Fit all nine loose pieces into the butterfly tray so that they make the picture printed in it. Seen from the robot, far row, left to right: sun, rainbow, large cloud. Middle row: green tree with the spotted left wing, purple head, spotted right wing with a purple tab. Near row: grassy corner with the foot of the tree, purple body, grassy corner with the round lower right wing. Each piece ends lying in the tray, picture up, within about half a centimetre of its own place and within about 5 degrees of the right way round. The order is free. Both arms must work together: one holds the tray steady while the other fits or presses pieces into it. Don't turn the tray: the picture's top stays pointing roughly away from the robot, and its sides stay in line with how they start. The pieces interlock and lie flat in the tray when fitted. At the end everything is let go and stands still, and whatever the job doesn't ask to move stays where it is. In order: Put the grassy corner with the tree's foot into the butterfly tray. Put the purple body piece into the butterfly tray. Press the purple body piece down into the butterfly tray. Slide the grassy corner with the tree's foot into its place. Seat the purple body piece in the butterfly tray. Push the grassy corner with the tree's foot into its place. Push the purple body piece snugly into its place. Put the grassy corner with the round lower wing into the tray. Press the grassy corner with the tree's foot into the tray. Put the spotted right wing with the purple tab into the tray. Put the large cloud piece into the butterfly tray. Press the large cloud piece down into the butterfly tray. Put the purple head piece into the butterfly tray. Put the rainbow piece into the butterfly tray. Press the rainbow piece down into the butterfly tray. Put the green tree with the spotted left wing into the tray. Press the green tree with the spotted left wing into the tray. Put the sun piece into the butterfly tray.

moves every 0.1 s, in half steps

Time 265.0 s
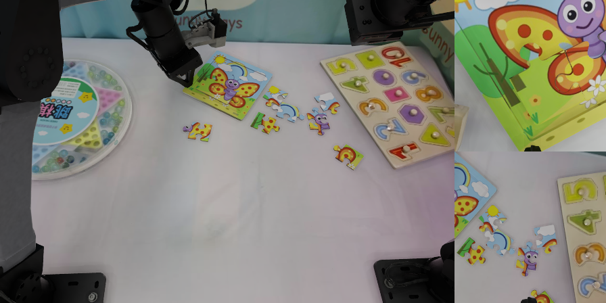C560 R553584347493591541598499518000 L487628363525597503555488417000

R428550523499498497500 L511454515509470473500
R445544519 L512454518511476474500
R445538523503500499500 L512454518511474474500
R441530528504500500500 L512454518509472473500
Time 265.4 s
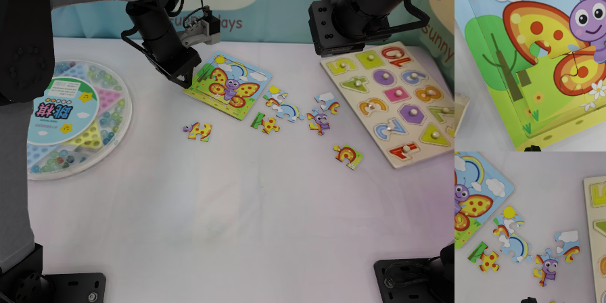C560 R544592348493593537598499521000 L487628362528596504565484425000

R425538530504498502500 L511456515508470471500
R439530527 L510454517511476474500
R439526527506498502500 L510454517509476473500
R434522529506498502500 L513454521509474473500
